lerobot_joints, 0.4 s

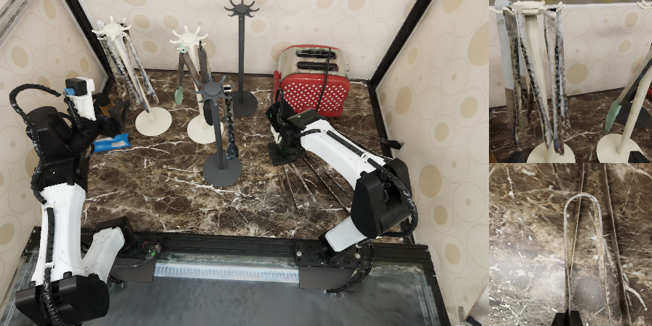R joints 31 89 68 -59 4 14, 269 -156 114, 18 4 -98, 29 -96 1, 3. L joints 18 43 43 -9 32 5, 301 310 322, 96 -25 -14, -25 -97 1, 72. Camera -158 -40 862, 48 0 -88, 4 -100 2
{"right_j1.pos": 30.9, "right_j2.pos": 88.5, "right_j3.pos": 67.8, "right_j4.pos": -58.9, "right_j5.pos": 4.1, "right_j6.pos": 13.5, "right_grip.pos": 3, "left_j1.pos": 17.7, "left_j2.pos": 43.4, "left_j3.pos": 43.2, "left_j4.pos": -9.2, "left_j5.pos": 31.8, "left_j6.pos": 5.3, "left_grip.pos": 80}

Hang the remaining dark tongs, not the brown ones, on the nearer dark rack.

{"right_j1.pos": 43.7, "right_j2.pos": 78.1, "right_j3.pos": 76.4, "right_j4.pos": -60.3, "right_j5.pos": 15.4, "right_j6.pos": 21.6, "right_grip.pos": 0, "left_j1.pos": 17.7, "left_j2.pos": 43.4, "left_j3.pos": 43.2, "left_j4.pos": -9.2, "left_j5.pos": 31.8, "left_j6.pos": 5.3, "left_grip.pos": 80}
